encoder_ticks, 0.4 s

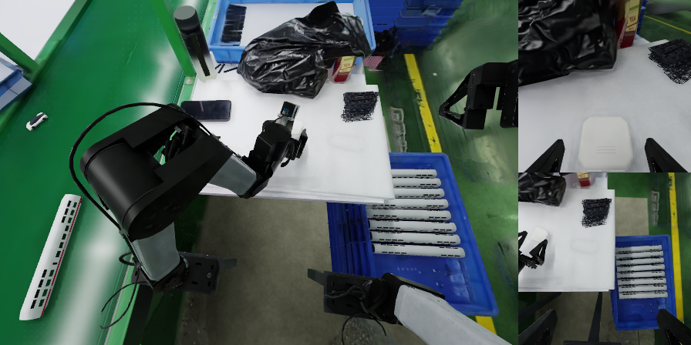R joints -12 76 97 -83 -7 -12, 275 -267 301, 48 2 -88, 4 -100 0, 95. L joints -37 116 41 52 -15 -6, 407 -19 35, 87 -32 -38, -35 -94 -1, 76. Camera 58 2 549, 37 10 -93, 12 -99 -6
1915,2911,3156,1099,1972,1906,95,1631,3368,2510,2643,1873,1975,76

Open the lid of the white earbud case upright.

1915,2911,3156,1099,1972,1906,95,1633,3403,2536,2662,1880,1978,70
